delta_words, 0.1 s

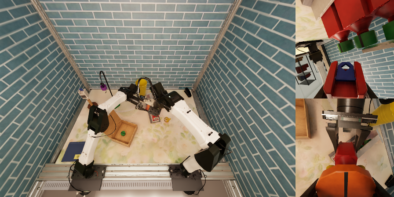R 39 552 390, -25 86 45, 37 -35 86, 78. L 10 631 437, 88 34 -33, 45 -34 83, 46. Camera 801, 1 77 64, 100 -1 0

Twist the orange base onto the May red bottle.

R left 3 down 8 away 6 tipaway 0 close 11 L right 0 tipaway 0 close 11
